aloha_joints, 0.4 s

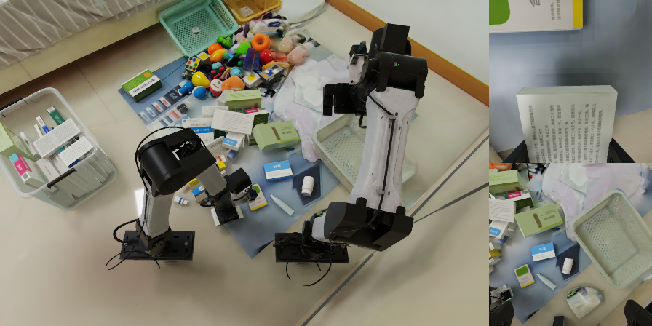R joints -13 77 98 -83 -5 -11, 277 -274 471, 48 -2 -88, -1 -100 2, 94. L joints -53 113 33 -7 2 16, 140 35 54, 1 -6 -100, -93 -36 2, 63. Camera -165 -33 998, 47 1 -88, 2 -100 0
[-0.920, 1.968, 0.569, -0.117, 0.034, 0.275, 0.67, -0.227, 1.339, 1.710, -1.453, -0.085, -0.198, 1.00]

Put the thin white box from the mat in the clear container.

[-0.561, 1.398, 0.569, -0.718, 0.018, 0.631, 0.25, -0.227, 1.339, 1.710, -1.453, -0.085, -0.198, 1.00]
